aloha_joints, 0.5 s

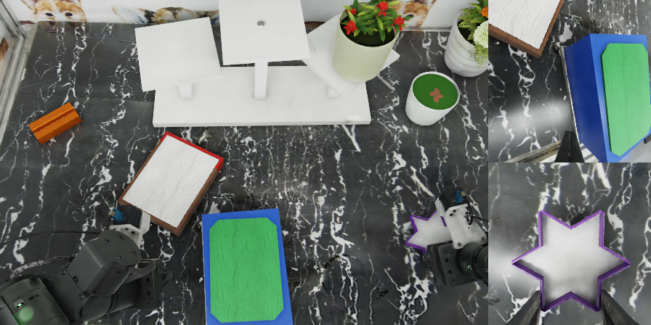R joints -20 57 31 -46 -11 -32, 194 -336 53, 34 7 -94, 24 -97 1, 58. L joints -48 41 31 -44 3 -49, 139 142 110, 36 -46 -81, -8 -88 46, 0. Camera -17 6 836, 44 1 -90, 2 -100 -1
[-0.839, 0.708, 0.541, -0.772, 0.050, -0.852, 0.00, -0.343, 0.993, 0.535, -0.803, -0.189, -0.552, 0.64]

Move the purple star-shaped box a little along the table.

[-0.839, 0.708, 0.541, -0.772, 0.050, -0.852, 0.00, -0.379, 1.276, 0.657, -0.652, -0.189, -0.554, 0.48]
